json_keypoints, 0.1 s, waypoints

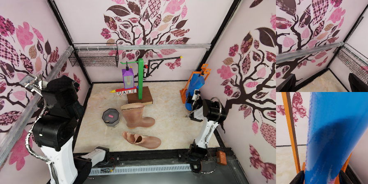R 472 -439 125, 98 -21 -3, -21 -97 8, 51. L 173 406 584, 69 71 -11, 70 -62 37, 88. Camera -137 84 911, 64 -3 -77, -4 -100 0
{"right": {"points": [354.6, -413.0, 128.9, 479.3, -403.9, 122.5, 464.2, -473.5, 128.0]}, "left": {"points": [89.6, 320.7, 597.6, 210.1, 372.9, 603.9, 135.4, 439.4, 564.4]}}

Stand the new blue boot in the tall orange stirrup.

{"right": {"points": [371.4, -412.7, 125.9, 491.9, -423.8, 126.6, 485.0, -454.3, 128.2]}, "left": {"points": [88.9, 320.9, 598.0, 209.6, 372.8, 604.6, 134.8, 439.7, 565.0]}}
